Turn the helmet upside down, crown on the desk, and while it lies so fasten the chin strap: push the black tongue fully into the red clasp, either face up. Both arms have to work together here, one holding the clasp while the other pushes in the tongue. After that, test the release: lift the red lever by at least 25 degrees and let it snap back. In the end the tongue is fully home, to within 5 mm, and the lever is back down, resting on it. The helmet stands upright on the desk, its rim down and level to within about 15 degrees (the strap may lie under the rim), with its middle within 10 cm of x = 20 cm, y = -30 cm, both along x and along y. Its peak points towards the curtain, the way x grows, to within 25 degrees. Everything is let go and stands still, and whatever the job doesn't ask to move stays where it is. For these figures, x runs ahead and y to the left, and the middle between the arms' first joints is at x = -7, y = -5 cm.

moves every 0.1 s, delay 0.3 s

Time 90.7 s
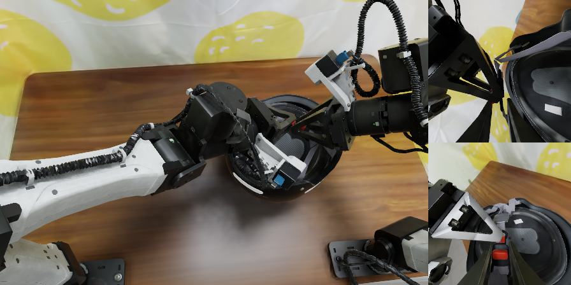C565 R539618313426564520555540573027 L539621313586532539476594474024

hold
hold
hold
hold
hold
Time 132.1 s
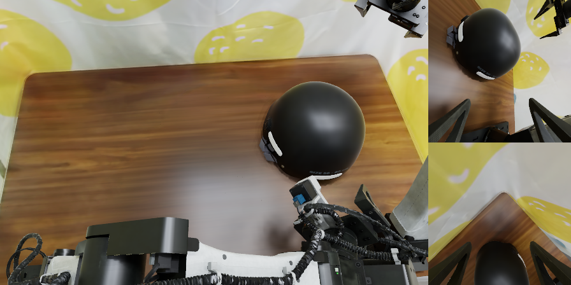C565 R596615376526591531579498439094 L564638284536543583562423513094

R500502500
R500502500
hold
hold
hold
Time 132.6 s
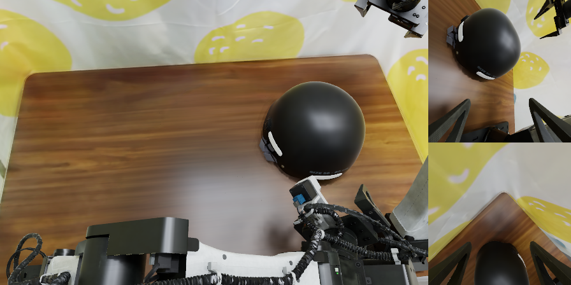C565 R596615376526591531579498439094 L564638284536543583562423513094

done
